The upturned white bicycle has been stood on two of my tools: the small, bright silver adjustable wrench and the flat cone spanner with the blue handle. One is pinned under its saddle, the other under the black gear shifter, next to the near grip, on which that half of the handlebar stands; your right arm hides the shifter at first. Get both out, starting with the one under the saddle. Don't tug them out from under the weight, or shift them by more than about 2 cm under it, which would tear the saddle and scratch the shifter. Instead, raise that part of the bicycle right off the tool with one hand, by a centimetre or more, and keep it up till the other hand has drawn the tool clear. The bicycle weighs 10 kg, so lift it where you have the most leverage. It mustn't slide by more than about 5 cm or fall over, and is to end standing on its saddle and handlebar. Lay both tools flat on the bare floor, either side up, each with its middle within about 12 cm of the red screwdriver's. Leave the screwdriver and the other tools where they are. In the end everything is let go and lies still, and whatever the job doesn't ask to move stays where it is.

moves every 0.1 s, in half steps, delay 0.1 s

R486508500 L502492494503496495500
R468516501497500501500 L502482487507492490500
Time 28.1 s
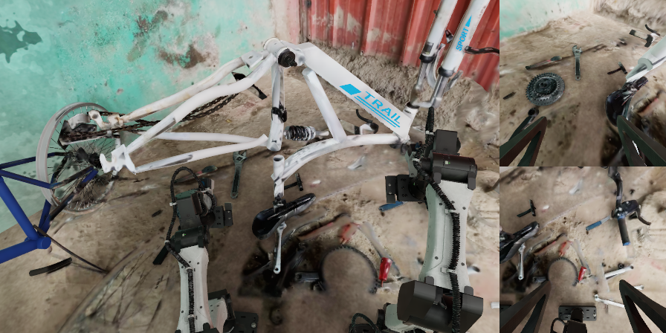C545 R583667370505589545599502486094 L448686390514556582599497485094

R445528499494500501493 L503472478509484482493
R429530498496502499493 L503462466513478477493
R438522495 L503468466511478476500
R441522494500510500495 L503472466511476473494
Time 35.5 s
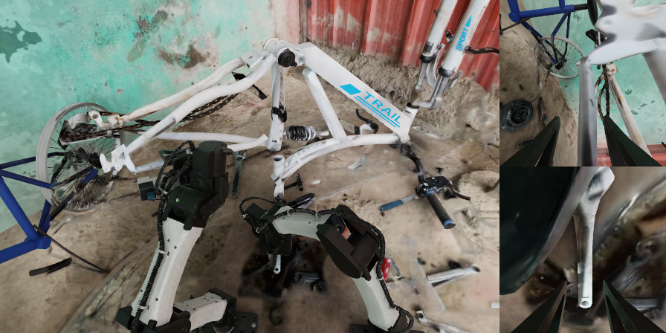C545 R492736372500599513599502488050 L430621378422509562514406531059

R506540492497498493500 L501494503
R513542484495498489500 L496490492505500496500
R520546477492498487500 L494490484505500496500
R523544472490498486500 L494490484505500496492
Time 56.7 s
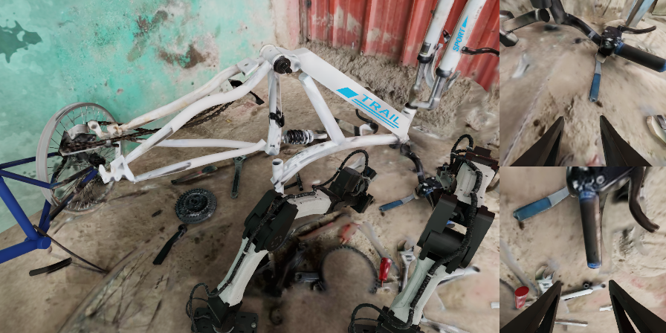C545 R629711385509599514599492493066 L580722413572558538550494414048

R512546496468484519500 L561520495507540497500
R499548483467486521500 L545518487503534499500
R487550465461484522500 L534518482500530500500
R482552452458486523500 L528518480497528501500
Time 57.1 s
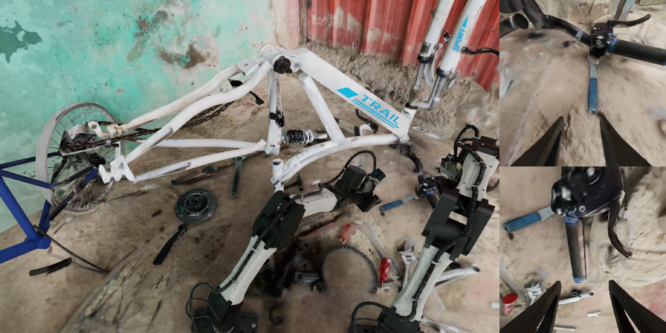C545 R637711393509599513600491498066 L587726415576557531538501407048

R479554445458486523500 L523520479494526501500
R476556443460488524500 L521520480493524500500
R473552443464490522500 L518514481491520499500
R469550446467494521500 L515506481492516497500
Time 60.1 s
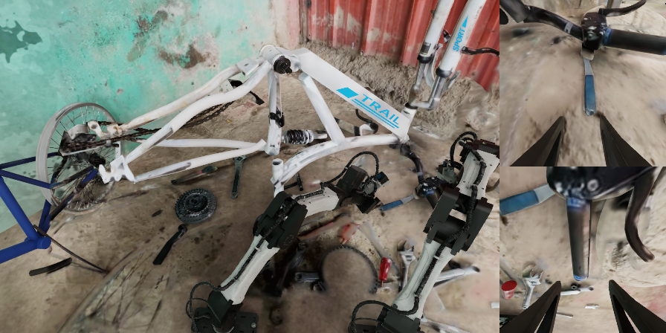C545 R636715389502600501600498504066 L589730414577559525530501405048

R492510494495500504500 L516480491498506492500
R492510494495500504500 L516482491498506492500
R493508496 L516482491498506492500
R494508494 L517482489498506492500
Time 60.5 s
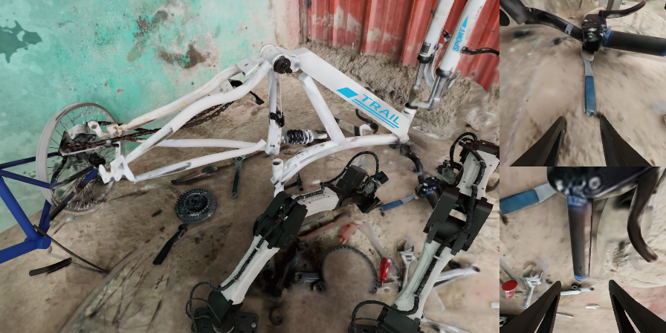C545 R636716389502600500600498504066 L589729414577559525530501405048

R494508494 L517482489498506492500
R494508494 L517482489498506492500
R493508496 L517482489498506492500
R493508496 L517482489498506492500
R493508496 L514482493500504493500
R496508495 L509486497
R496508495 L506492499
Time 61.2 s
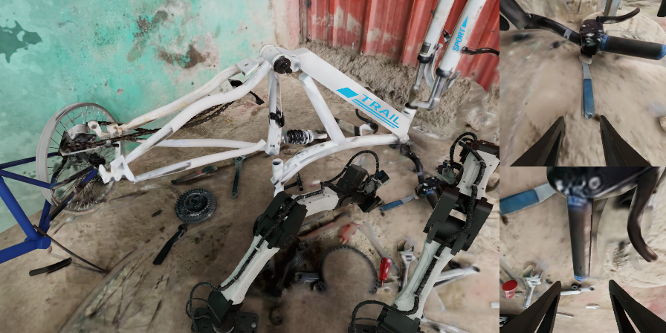C545 R636716389502600500600498504066 L590728414579557524529500404048

R496508495 L503496499
R497506498 L503496499
R497506498 L503496499
R498506496 L503496499
R498506496
R498506496
R497506498
R497506498
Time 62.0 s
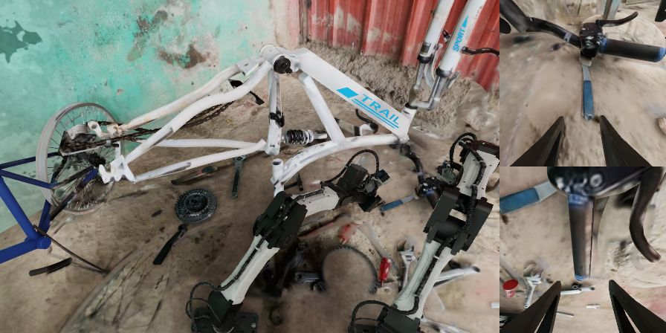C545 R635716389501600500600499504066 L590727414579556524529500404048

R497506498
R497506498
R498512496 L508508498
R498518496 L513516499
R498530496499500502492 L527534499
R500536500500498500492 L536558497499502502500
R506538506504498498491 L538576494
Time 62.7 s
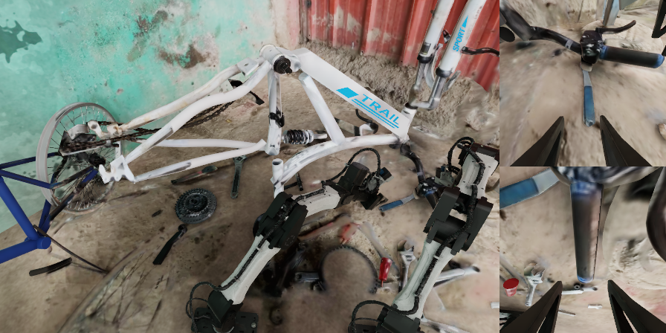C545 R634720387498600496600502504061 L593726415581553524528501404048

R510534514509498494495 L534580492497502505500
R512534518510498492500 L523570494
R514532519510498492500 L514558497
R516528520511498491500 L503552499
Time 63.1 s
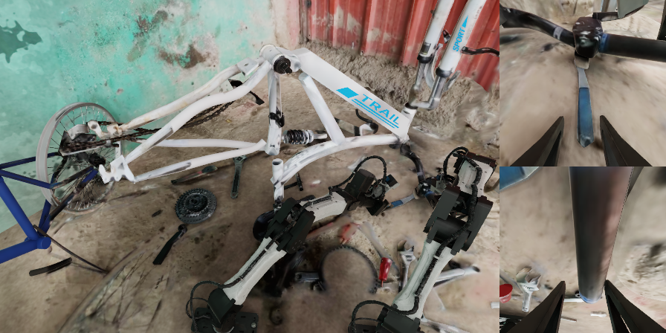C545 R633728386496600494600504504054 L599735414581554522526500404048

R516530520511498491500 L502548501
R513526516510498492500 L497550501
R515516517510498492500 L494554498497498505500
R514504519510498492500 L489556495494496508500
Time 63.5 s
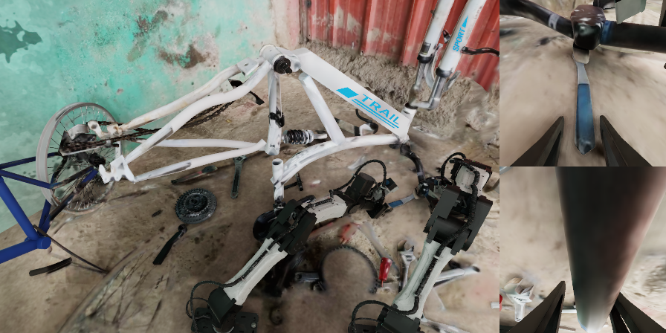C545 R633734386497600494600503504054 L599739414581554522526500404048

R512500518509498494500 L482562491492496512500
R510498514506498494500 L479568488492496516500
R509498511506498494500 L474578485489496519500
R508498510505498496492 L471584483488496521500
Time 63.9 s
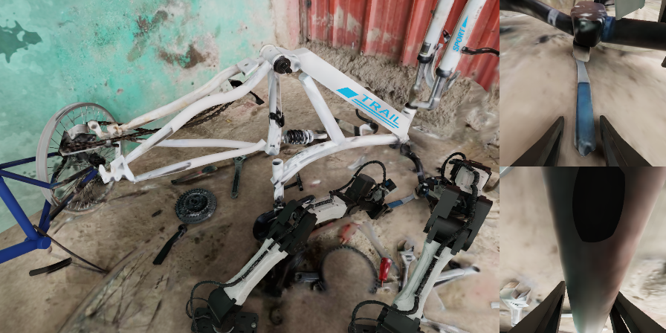C545 R634735387498600496600502504054 L599740414581554522527499404048

R509496508505498496492 L469588482487496523500
R508496510505498496484 L469588482487496523500
R508496510505498496484 L469588482487496523500
R506496509505498496484 L469588482487496523492
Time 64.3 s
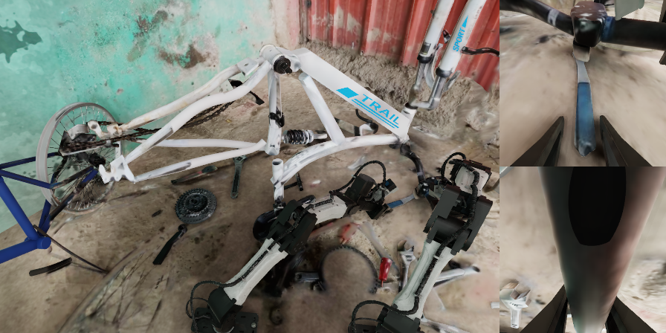C545 R634735387499600497600501504037 L599740414581554522527499404048

R503496507504498498484 L469588482487496523492
R503496507504498498492 L469586482487498523484
R503496507504498498492 L470586480486498522484
R503496507504498498492 L471582478486498522484
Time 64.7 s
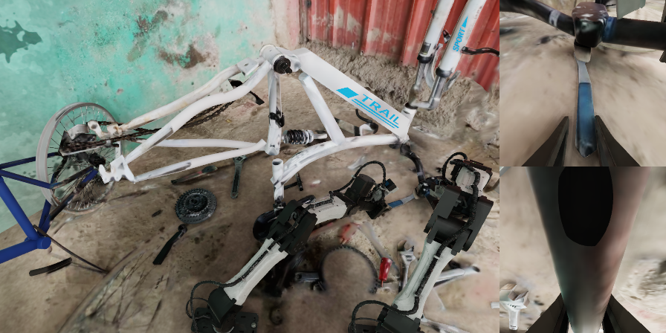C545 R635735387499600497600501504034 L600740414582553523527500404031

R503496507 L469582484486498522484
R503496507 L467582488487496523485
R503496507 L467582488487496523492
R503496507 L467582488487496523492
